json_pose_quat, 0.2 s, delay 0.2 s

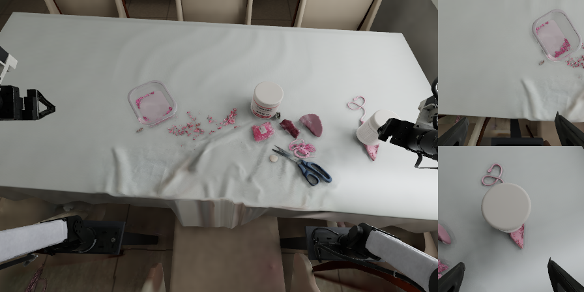R 296 -524 171, 55 -23 -80, -38 -92 0, 91. L 274 445 299, 46 -1 -89, 2 -100 3, 92. Camera -3 -6 712, 42 1 -91, 3 -100 0
{"right": {"position": [0.296, -0.524, 0.171], "rotation": [0.063, 0.931, -0.186, 0.307], "gripper": 0.091}, "left": {"position": [0.274, 0.445, 0.299], "rotation": [0.011, 0.971, 0.015, 0.237], "gripper": 0.092}}

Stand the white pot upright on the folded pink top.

{"right": {"position": [0.300, -0.527, 0.179], "rotation": [0.064, 0.929, -0.189, 0.312], "gripper": 0.092}}
